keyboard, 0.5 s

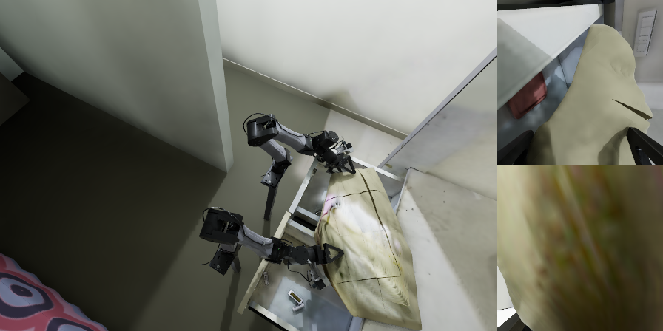R 320 1021 152, 98 17 7, -17 98 7, 92. L 443 1059 508, 73 30 -61, 16 -95 -27, 92. Camera 1256, 0 89 46, 100 0 0

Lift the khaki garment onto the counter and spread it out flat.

R> r1
